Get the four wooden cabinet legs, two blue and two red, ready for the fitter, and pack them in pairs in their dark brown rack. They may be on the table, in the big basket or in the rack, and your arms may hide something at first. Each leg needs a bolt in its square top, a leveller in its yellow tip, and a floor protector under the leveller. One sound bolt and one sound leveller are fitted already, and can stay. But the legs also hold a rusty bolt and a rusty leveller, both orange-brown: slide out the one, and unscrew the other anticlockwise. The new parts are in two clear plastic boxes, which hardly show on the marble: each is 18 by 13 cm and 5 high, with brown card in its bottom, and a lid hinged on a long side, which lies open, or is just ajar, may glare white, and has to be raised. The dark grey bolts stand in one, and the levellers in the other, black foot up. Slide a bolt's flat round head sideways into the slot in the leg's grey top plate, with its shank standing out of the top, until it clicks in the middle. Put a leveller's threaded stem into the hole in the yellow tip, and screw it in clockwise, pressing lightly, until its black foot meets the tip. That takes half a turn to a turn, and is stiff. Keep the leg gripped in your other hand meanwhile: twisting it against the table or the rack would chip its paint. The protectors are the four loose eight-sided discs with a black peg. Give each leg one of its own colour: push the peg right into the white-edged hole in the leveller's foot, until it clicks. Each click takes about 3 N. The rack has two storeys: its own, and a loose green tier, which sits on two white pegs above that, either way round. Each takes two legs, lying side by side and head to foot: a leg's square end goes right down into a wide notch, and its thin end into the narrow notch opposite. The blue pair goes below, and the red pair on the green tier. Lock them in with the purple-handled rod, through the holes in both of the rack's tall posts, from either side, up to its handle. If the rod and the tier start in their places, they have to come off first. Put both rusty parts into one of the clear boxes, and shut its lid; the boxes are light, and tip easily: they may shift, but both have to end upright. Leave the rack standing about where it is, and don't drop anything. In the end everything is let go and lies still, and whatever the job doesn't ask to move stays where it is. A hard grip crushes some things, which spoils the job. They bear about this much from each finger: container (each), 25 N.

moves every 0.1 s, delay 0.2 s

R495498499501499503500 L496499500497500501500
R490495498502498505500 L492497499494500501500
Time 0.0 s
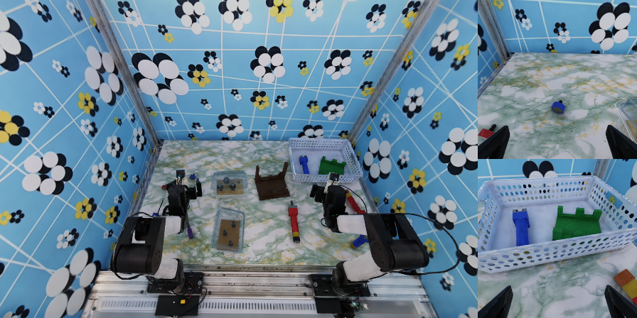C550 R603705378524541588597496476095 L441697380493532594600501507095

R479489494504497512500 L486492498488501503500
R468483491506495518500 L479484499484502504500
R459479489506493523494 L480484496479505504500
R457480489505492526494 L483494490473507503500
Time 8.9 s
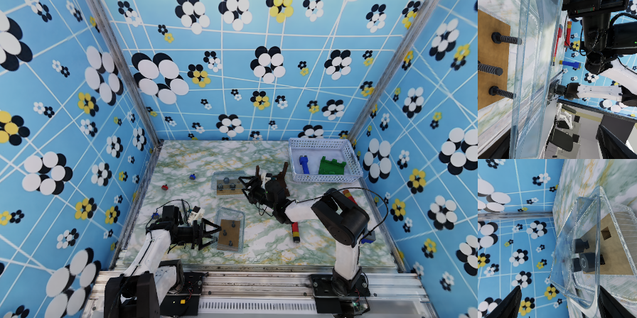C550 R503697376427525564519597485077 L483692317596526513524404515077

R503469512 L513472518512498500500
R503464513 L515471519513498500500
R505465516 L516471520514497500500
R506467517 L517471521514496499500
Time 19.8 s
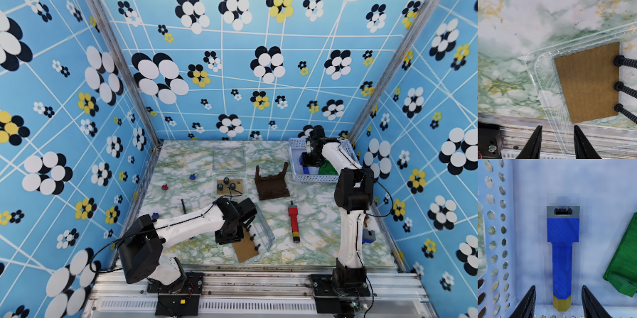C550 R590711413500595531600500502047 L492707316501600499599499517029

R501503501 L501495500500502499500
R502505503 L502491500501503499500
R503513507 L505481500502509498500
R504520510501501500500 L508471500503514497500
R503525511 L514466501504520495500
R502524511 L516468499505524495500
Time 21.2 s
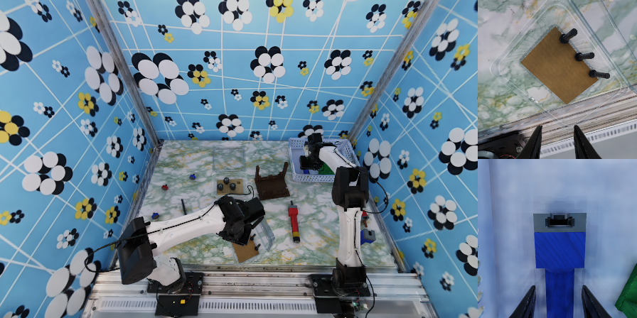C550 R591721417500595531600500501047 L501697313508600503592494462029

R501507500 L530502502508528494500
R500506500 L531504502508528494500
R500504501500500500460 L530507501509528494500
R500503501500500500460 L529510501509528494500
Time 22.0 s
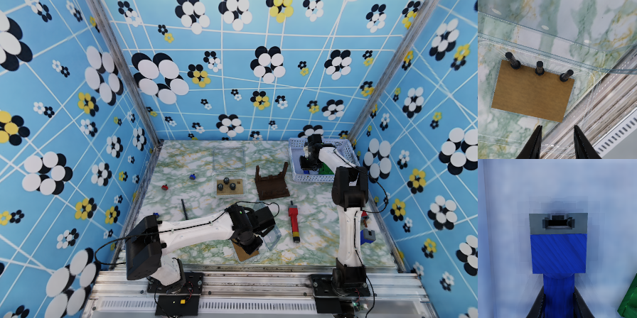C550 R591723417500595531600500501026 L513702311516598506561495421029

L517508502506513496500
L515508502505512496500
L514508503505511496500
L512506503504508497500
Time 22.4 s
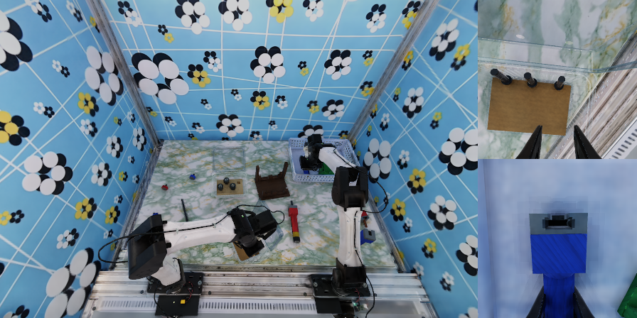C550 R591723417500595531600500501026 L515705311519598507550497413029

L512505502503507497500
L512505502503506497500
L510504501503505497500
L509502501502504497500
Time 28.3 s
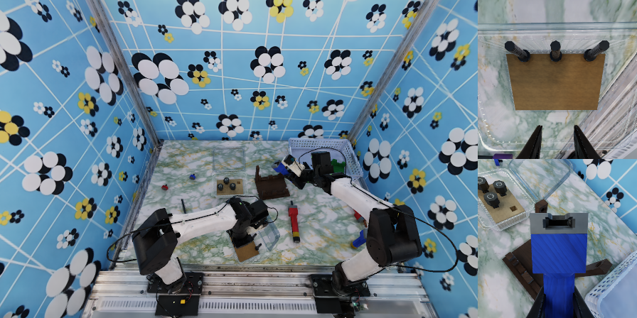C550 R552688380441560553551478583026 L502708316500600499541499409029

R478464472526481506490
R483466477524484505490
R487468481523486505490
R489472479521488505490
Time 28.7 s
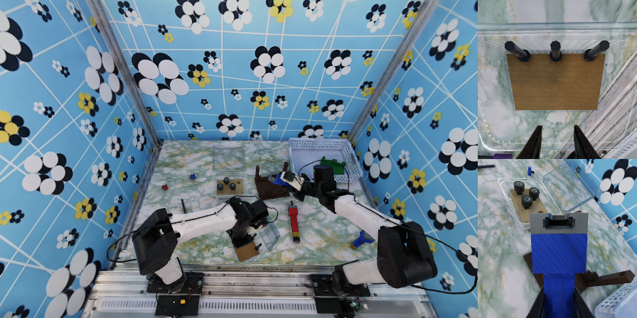C550 R549689370432551552539465585026 L502708316500600499541499409029

R489473481519489505490
R490472485518490505490
R490469490516491505490
R490470492515492505490
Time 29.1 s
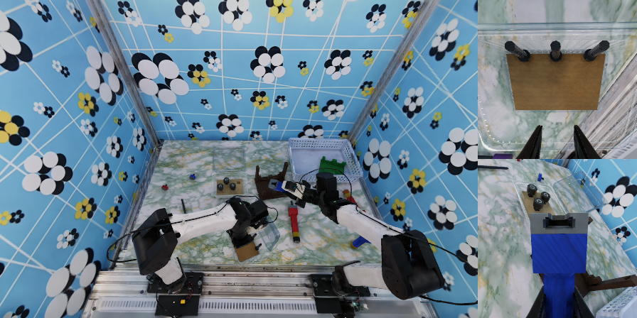C550 R549691364428546552534458584026 L502708316500600499541499409029

R491471493514493504490
R493474491513493504490
R494475490512493504490
R494475490512493504490
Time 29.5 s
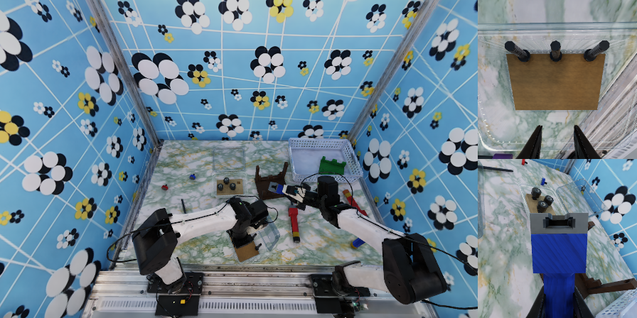C550 R549691361427544552531454583026 L502708316500600499541499409029

R494474493512494504490
R493473496511495504490
R493472498510495504490
R493472499510495504490
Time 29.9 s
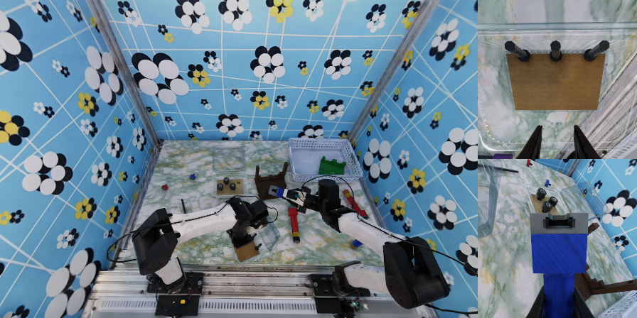C550 R549692359425542551530452583026 L502708316500600499541499409029

R493473498509495504490
R493473498509495504490
R494476499508496504490
R496483501506498503490
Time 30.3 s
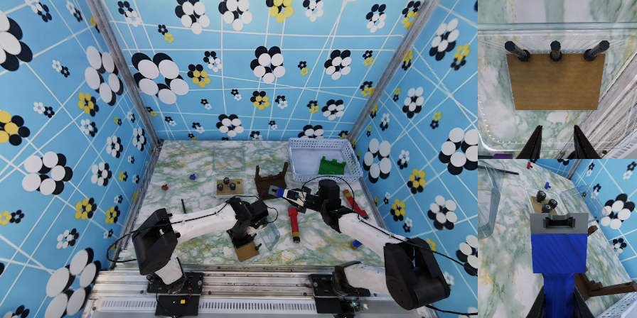C550 R548689359424539551529450581026 L502708316500600499541499409029

R497490502503499501490
R499495502
R500496502
R500497501
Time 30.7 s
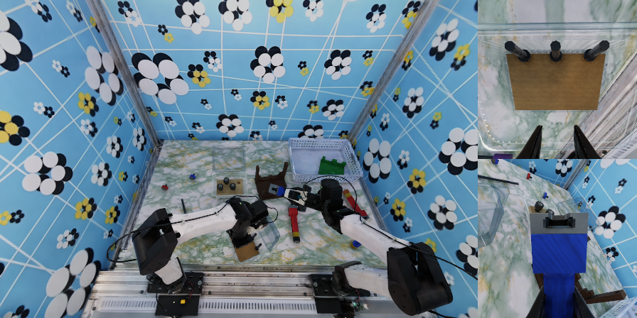C550 R547686359422535552528446580026 L502708316500600499541499409029

hold
hold
hold
hold
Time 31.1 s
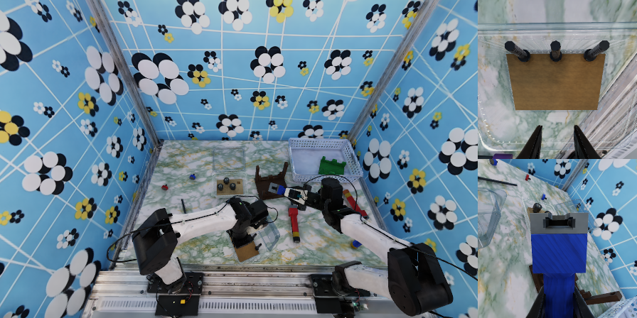C550 R547684359422534552528446579026 L502708316500600499541499409029

hold
hold
hold
hold
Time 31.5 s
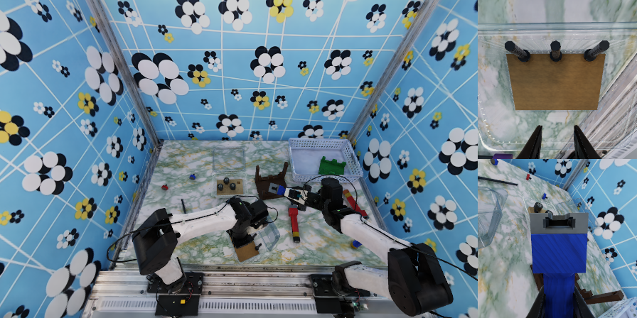C550 R547685359422535552528446580026 L502708316500600499541499409029

hold
L499500499
L498501499
L494500497
L492500496
L490499495
L489499495
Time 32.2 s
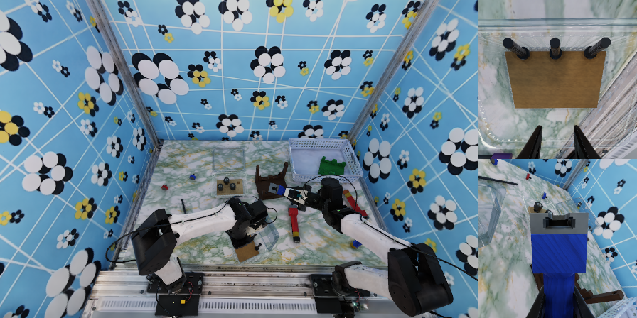C550 R547685359422535552528446580026 L500708315500600499541499409029

L489500496
L490500497501500499500
L494501500503500494495
L497501504505500490495
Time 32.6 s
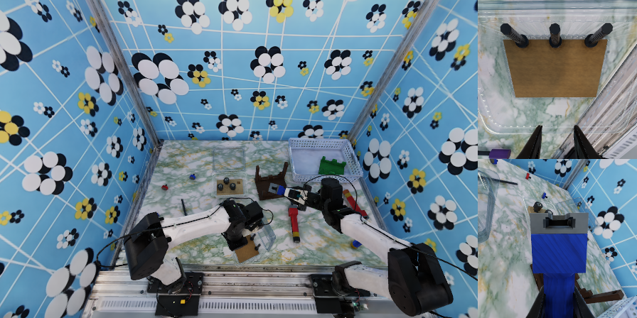C550 R547685359422536552528446579026 L497708314501600499541499409029

L504500510508500483495
L511499514510501479500
L516500516510502476500
L520499518511502474500
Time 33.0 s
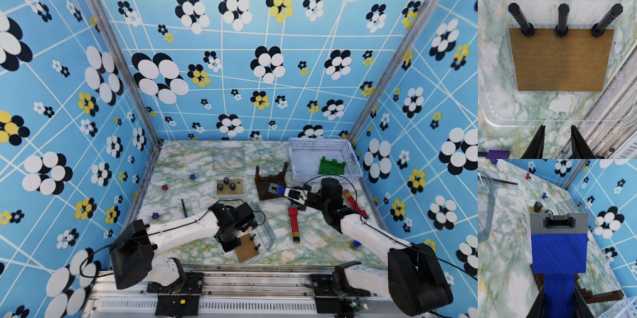C550 R547685359422536552528446579026 L493708314511599505543500410022

L524498520512502473500
L528495521512503473500
L532493523513503472500
L534491525513503471500
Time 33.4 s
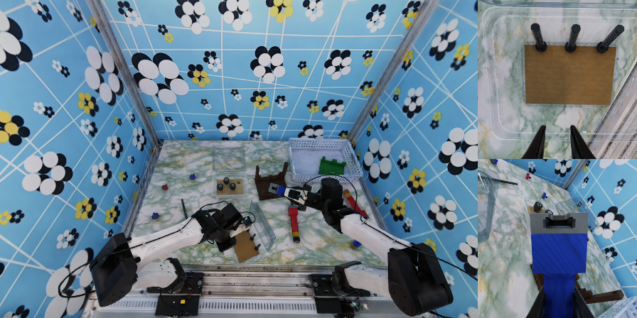C550 R547685359422535552528446579026 L494711318531594514543499410022

L534490525514503471500
L534487524514503473500
L531484521513504476500
L529482519512503478500
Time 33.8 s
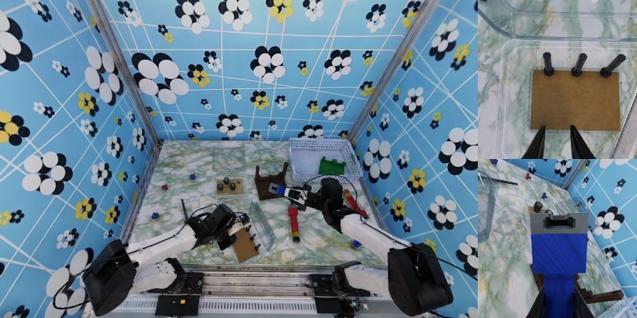C550 R547685359422535552528446579026 L499713323550584522543498410022

L525483517510503481500
L523486515509503483500
L521488514508503484500
L518490511507503487500
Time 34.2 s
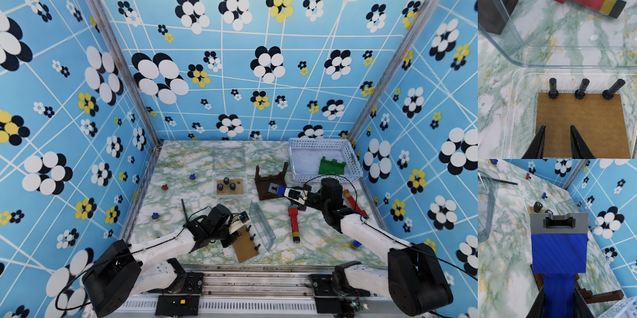C550 R547685359422535552528446579026 L503711327562573528543499410022

L517490510506502487500
L517488511507502487500
L514489509506502489500
L512490507504502491500
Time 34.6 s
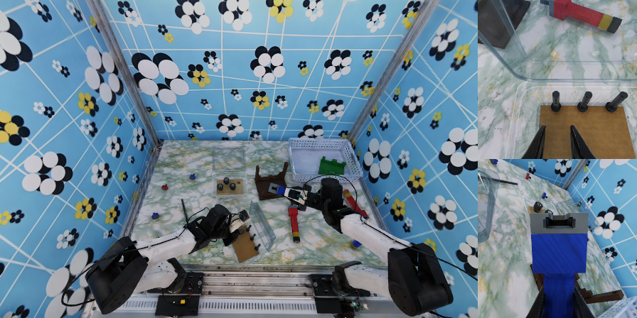C550 R547685359422535552528446579026 L505711329568567531542499409022

L511489505503502493500
L509491504502502494500
L508493503502501495500
L508494503502501495500
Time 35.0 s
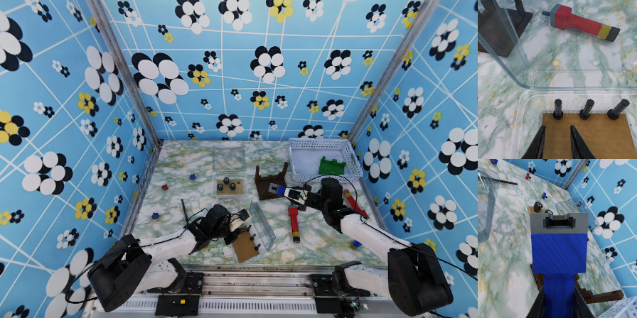C550 R547685359422535552528446579026 L507710330570564532541500409022

L507495502502501496500
L505496501
L502498500
hold
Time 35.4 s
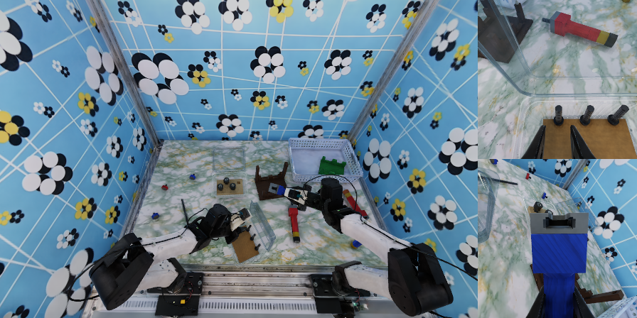C550 R547685359422535552528446579026 L508709331573560532541500409022

hold
hold
hold
L501504500
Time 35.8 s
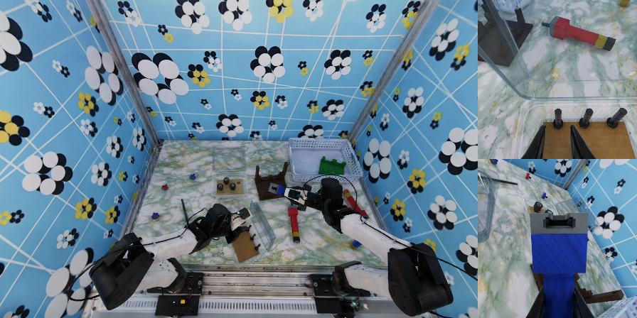C550 R547685359422535552528446579026 L509708331573560532540500409022

L503506501
L506512502
L508513504
L508510504
L508506506
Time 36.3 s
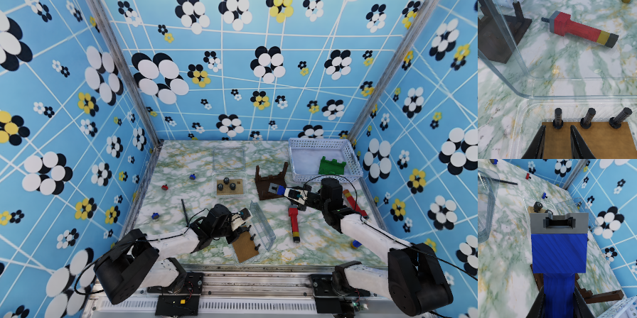C550 R547685359422535552528446579026 L509713331573562531540498409022

L507503508503498499500
L507504507503498499500
L505503506
L505502506503499500500
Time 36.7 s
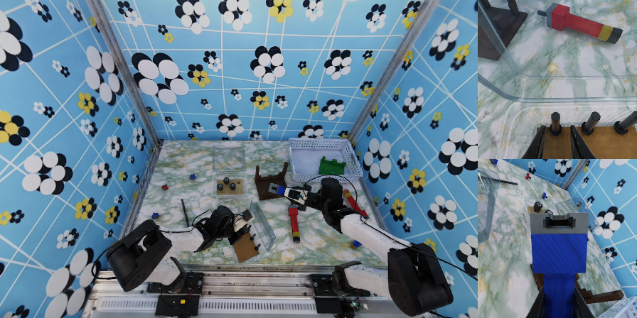C550 R547685359422535552528446579026 L511716331573562530540498408022

L504503506
L504504505
L503503505
L503501505
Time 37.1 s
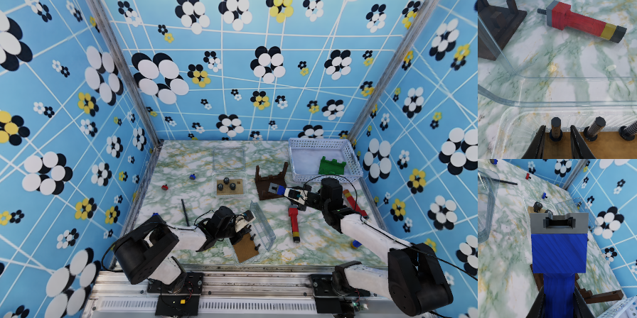C550 R547685359422535552528446579026 L512718332573562530540498408022

L503499505
L502499504
L501499503
L501499503
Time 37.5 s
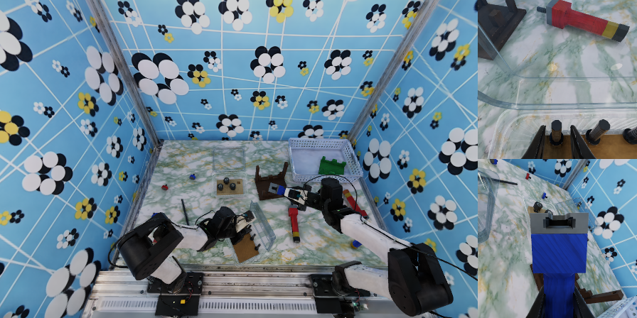C550 R547685359422535552528446579026 L513718332573561531540498408022

L501499503
L500500503
L500500503
L501499502
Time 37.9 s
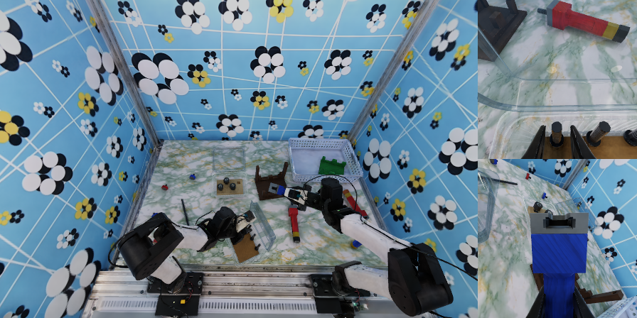C550 R547685359422535552528446579026 L513718333573561532541499409022

L501498502
L501498501
L501498501
L501498501
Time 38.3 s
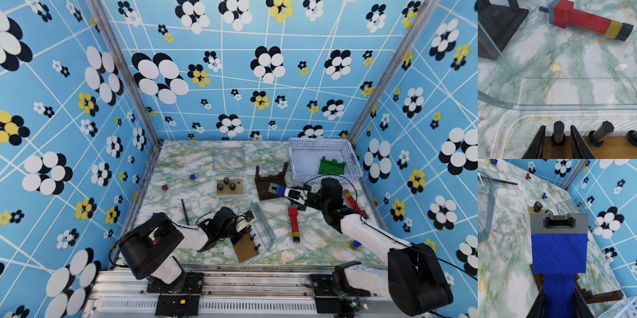C550 R547685359422535552528446579026 L513718333572561533541500409022

L501498501
L501498501
L501498501
L501498501
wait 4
L500500499
L501500499
hold
L501500499
L501500499500500500478
L501500499500500500478
L501500499500500500492
L501500499500500500492
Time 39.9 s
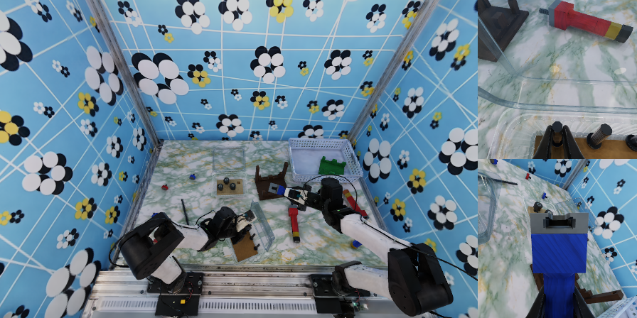C550 R547685359422535552528446579026 L513718333572561532541500409009

L500500500500499500492
hold
hold
hold
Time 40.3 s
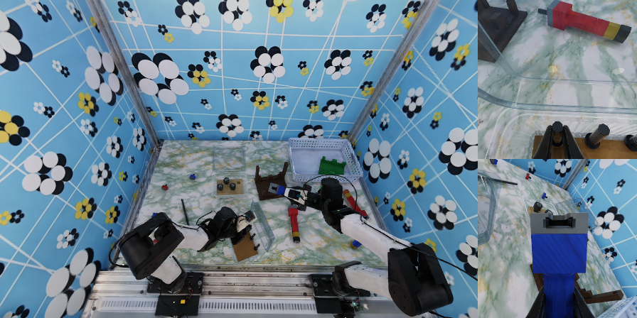C550 R547685359422535552528446579026 L513718333572561532541500409009

hold
L499499500
L498498500
L496493499
L494487497
L490480495
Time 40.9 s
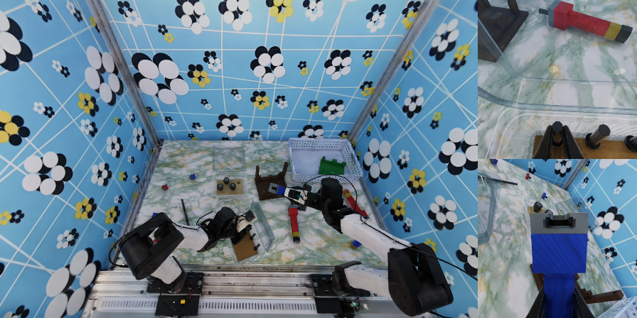C550 R547685359422535552528446579026 L513718333572561533541500409009

L486476493
L483474492497501501492
L481473492497501502492
L477472497497501499492
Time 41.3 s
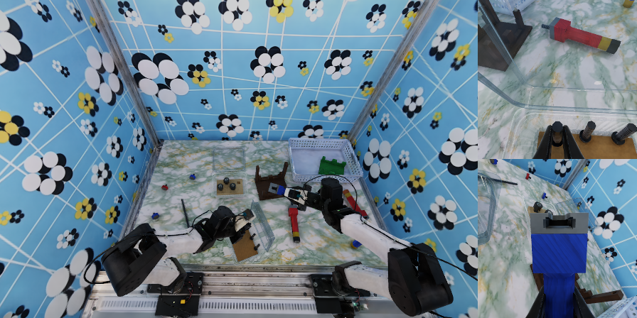C550 R547685359422535552528446579026 L511708332574557535542502409009

L473472499497501497492
L469482509498499495492
L469489515500498493492
L474496515500499493492
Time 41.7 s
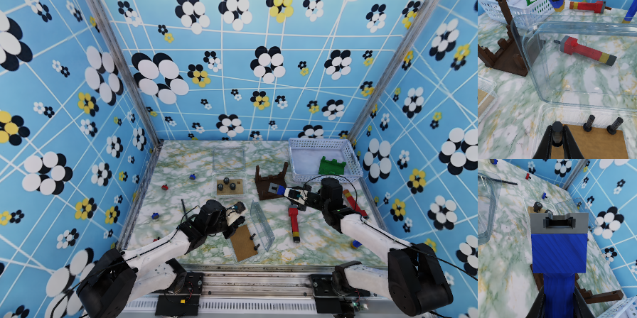C550 R547685359422535552528446579026 L503697336575553541547501412009

L476506516502500493492
L479513517504500492492
L479519520505500492492
L483523519507500493492
